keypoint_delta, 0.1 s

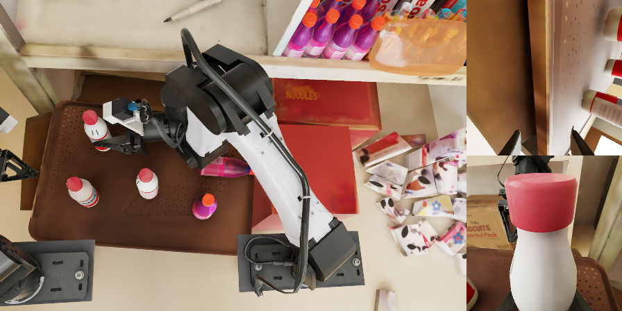R -141 779 269, -98 18 -9, -9 2 100, 40. L -287 835 192, 76 65 -3, 65 -76 -7, 41. Camera 1184, 16 95 29, 99 -16 0

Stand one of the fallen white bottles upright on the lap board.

R504511500497498534503496454 L500500500503497500497504500
